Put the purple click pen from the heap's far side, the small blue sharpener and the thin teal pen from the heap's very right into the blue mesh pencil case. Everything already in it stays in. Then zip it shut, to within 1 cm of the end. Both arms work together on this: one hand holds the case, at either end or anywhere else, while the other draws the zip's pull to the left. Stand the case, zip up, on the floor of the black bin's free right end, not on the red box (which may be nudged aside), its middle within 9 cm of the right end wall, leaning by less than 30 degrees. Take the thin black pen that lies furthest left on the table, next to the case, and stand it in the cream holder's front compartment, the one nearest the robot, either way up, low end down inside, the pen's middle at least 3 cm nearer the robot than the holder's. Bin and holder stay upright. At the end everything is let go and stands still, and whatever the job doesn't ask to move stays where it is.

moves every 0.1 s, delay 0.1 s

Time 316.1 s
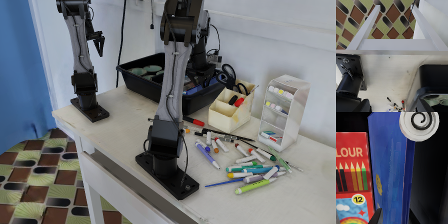C530 R533612492518598503569490428027 L424598535521595479570500571058

R499518496496499501490
R499518496496499501490
R499518496496499501490
R499518496496499501490
R499516496496499501490
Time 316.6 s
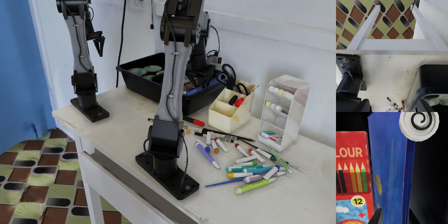C530 R532613492517598503569490428027 L424598535521595479570500571058

R499514496496499501490
R500509495496499501490
R500508495496500501490
R499507495497500501490
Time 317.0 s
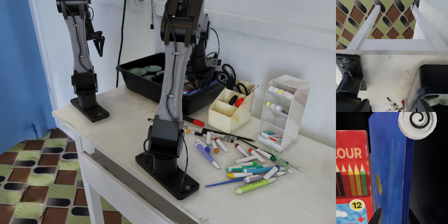C530 R532615493517599503569490428027 L424598535521595479570500571058

R499506495497500500490
R499506494497500500490
R499505495497500500490
R499505495497500500490
R500505495
R499505495
R499505495
R499505495497500500490
R499505495
R499505495
R499503498497500500514
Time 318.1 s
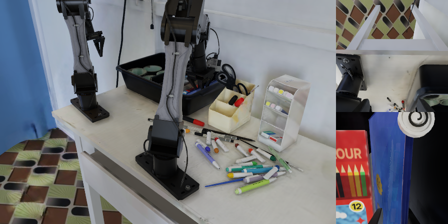C530 R532615493517599502569490429027 L424598535521595479570500571058

R499500501497500500512
R499500501497500500509
R499492503
R500488501
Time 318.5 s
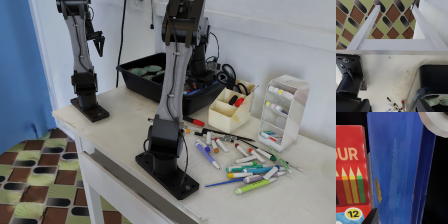C530 R532619492515599499570489429039 L424598535521595479570500571058

R500488502
R499476502504500498500
R498464502507499497500
R495445502511492497500
R491427501514484497500
R476423488512468499500
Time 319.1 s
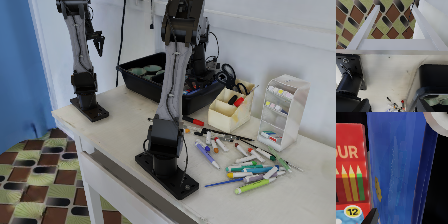C530 R532617492516599500572488431039 L424598535521595479570500571058

R461430477508456502500
R446451465501445505500
R437468461495439508500
R436476461493437508500
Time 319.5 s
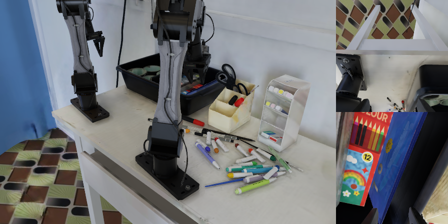C530 R525601483515599506592488464039 L424598535521595479570500571058

R437476463494437509500
R441477472499438506500
R444479480502438504500
R449498489504441499500
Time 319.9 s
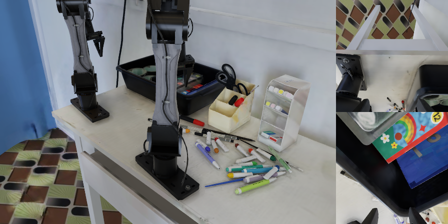C530 R509600473509600498597492525039 L424598535521595479570500571058

R452514495505444496500
R461533496504451494491
R470541501506458493491
R478535504507469495492
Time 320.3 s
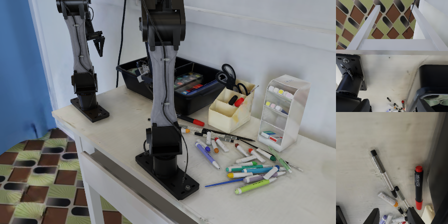C530 R495610464515599492568495573033 L424598535521595479570500571058

R482529505506476497500
R485513513508485500500
R488504515509492502500
R490496517510496504500
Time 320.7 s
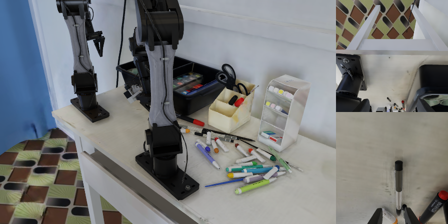C530 R492621461523597493549495587028 L424598535521595479570500571058

R490494515509498504500
R490493512508498504500
R490493511507499504500
R490493509507499504500
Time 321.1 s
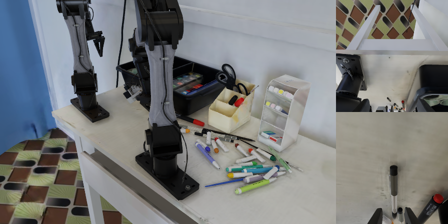C530 R492622462523597496547493588028 L424598535521595479570500571058

R492493507505499504500
R494493505504500503500
R496494503503500503500
R497497501
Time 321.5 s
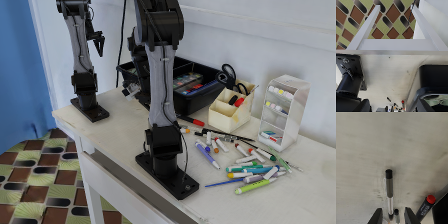C530 R491620464522598501546489588028 L424598535521595479570500571058

R497499501
hold
hold
hold
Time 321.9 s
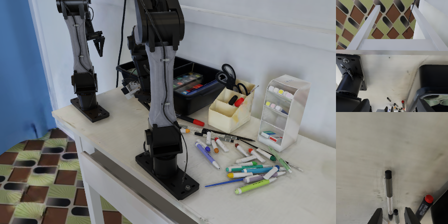C530 R490620465520598502547489588028 L424598535521595479570500571058

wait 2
R501509499496500499500
R502518497492499498500
R503524497489499497500
R503526498488500497500
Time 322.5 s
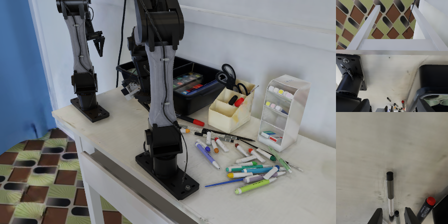C530 R490622464520598499546491588028 L424598535521595479570500571058

R502522500490500497500
R501516504493500498500
R501509506496500499500
R501505506
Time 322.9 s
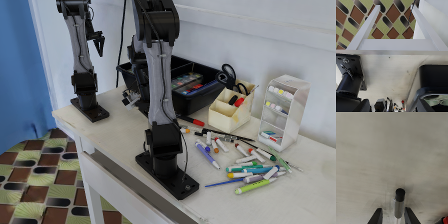C530 R490628462523597489546499589028 L424598535521595479570500571058

R501503504
R501503503
R501503504498501499491
R501503504498501499491
R501503502498501499484
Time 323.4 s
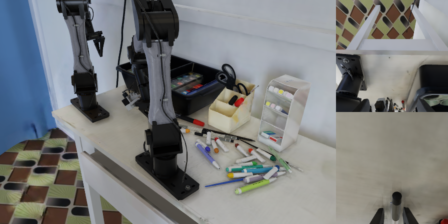C530 R490629464523597489545499589022 L424598535521595479570500571058

R502503498498501499486
R502503497498501500491
R501503496
R500492491501500501500
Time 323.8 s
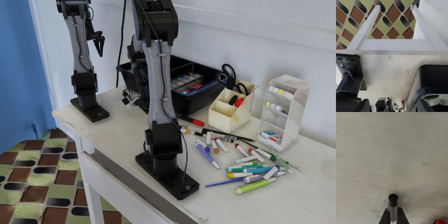C530 R490629465523597489545499589009 L424598535521595479570500571058

R499480487505499501500
R497464479507499502500
R495448475509499503500
R488434483512498508500
R484431487513498512500
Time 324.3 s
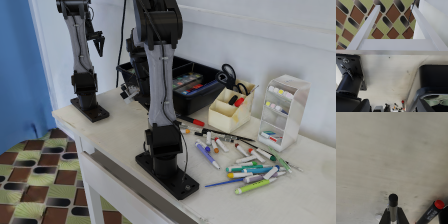C530 R489619462521598497544494590009 L424598535521595479570500571058

R498427491519503520500
R512422494527508526500
R528425495534511530500
R533431497538511530500
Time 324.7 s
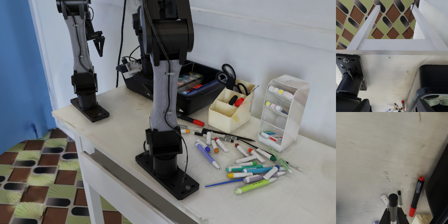C530 R491598460502598517552484584009 L424598535521595479570500571058

R532447498539508527500
R530460501540506525500
R532466507543506522500
R535465512546506519500
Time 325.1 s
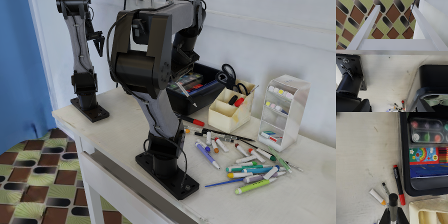C530 R508584455485585551576477561009 L424598535521595479570500571058

R540463515549507515500
R544461515550508512500
R546470511546509509500
R548478507542509507500
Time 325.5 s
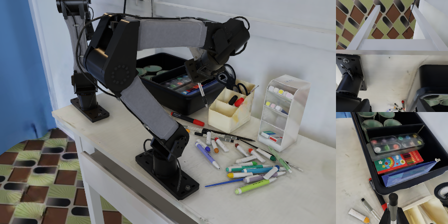C530 R525582455485556582592477532009 L424598535521595479570500571058

R536494507530506508500
R525503508521503508500
R512497508515499503500
R505488505512499498500
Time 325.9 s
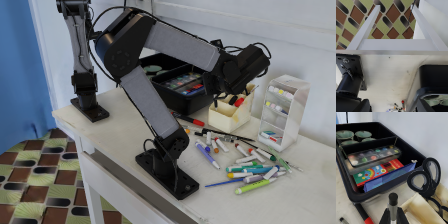C530 R537587456489534593598486517009 L424598535521595479570500571058

R501486502508499496500
R500487501507499496500
R499489500505499496500
R499490500505499496500
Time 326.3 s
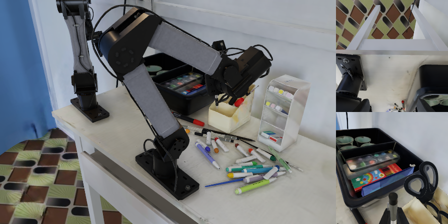C530 R538586457488529595598485517009 L424598535521595479570500571058

R498491499504499497500
R498493499503500497500
R498495500
hold
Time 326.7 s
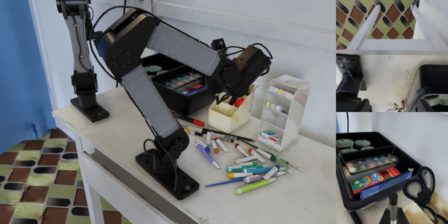C530 R537584457489526596597482516009 L424598535521595479570500571058

hold
hold
hold
hold
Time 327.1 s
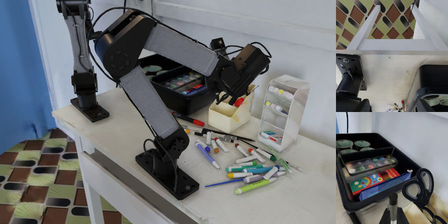C530 R537583457489525596597481516009 L424598535521595479570500571058

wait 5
R502506501502498493500
R504511503505496485500
R501524504506495484500
R498532504506494485500
R497531504506494487500
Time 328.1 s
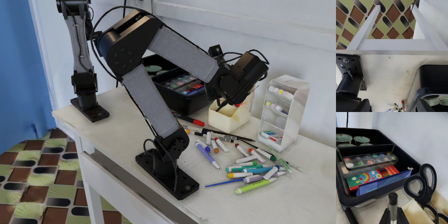C530 R537589457489524596596476517009 L424598535521595479570500571058

R497524504507494486500
R495520504506494489500
R492521502505494493500
R494513503504495495500
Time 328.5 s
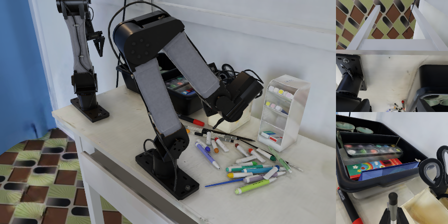C530 R536601457488523597594471519009 L424598535521595479570500571058

R496504503503496495500
R497501502501497496500
R497501502501498498500
R496501501501498498514
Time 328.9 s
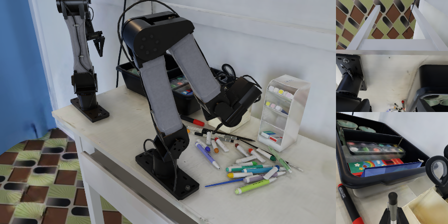C530 R535602457486521597593468520009 L424598535521595479570500571058

R495501501500498499514
R495501501500498499525
R495500501500498499516
R494500500500498499523
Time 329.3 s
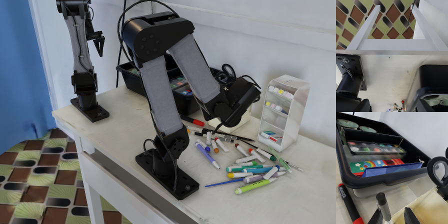C530 R534603457486521597592468520032 L424598535521595479570500571058

R494500500500499499515
R494500500500499499515
R495500500500499499507
R489505497499496502500
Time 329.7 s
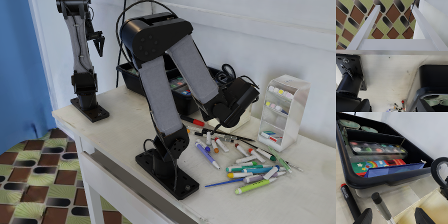C530 R533603457485521597592468521055 L424598535521595479570500571058

R480510495497494505500
R479505486497494507500
R482498479498496508500
R498479478497502511500
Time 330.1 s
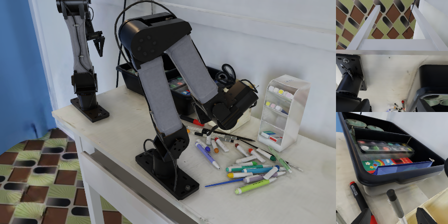C530 R529605455481523596592471525057 L424598535521595479570500571058

R514464480496506512500
R515455482490513513500
R510455481485519515500
R499470478479527519500
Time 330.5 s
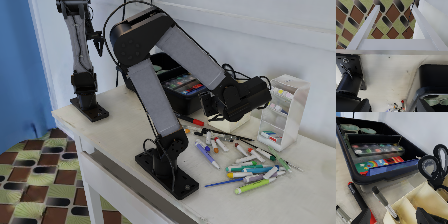C530 R535595450489526596595475518057 L424598535521595479570500571058

R499484475475534523500
R501497472472540527500
R504501469471544528500
R503498469472544526500
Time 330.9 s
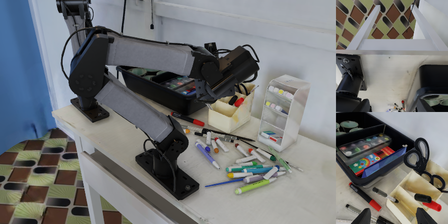C530 R534586444511545589599487494057 L424598535521595479570500571058

R502495468473545524500
R499491473476539520500
R498486478478534515500
R500485484483526510500
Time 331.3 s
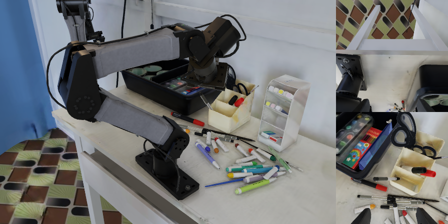C530 R530582439525567570594500466057 L424598535521595479570500571058

R503486488487520507500
R508493488491516504500
R508495489494512502500
R507495491496508500500
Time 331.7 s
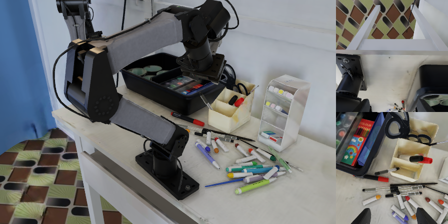C530 R529579438528576558589503454057 L424598535521595479570500571058

R506493494497506499500
R506492496498505498500
R506491497499504497500
R505493498499503498500
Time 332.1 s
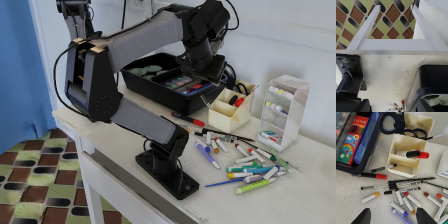C530 R529579437529578555587503450057 L424598535521595479570500571058

R503496498
R502499499
hold
hold
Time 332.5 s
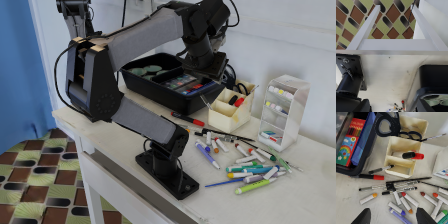C530 R530578436531578554586501449057 L424598535521595479570500571058

hold
hold
hold
hold
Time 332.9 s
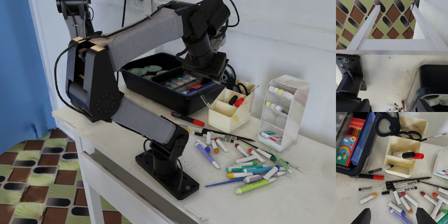C530 R530578436531578554586501448057 L424598535521595479570500571058

hold
hold
hold
hold
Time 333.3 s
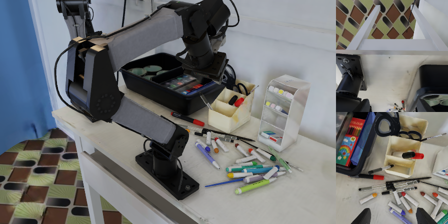C530 R530578436531578554586501448057 L424598535521595479570500571058

hold
hold
hold
hold
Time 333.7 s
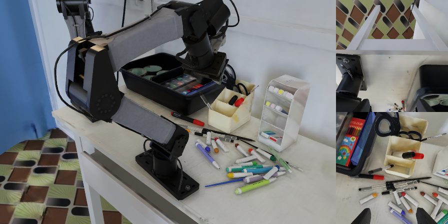C530 R530578436531578554586501448057 L424598535521595479570500571058

done
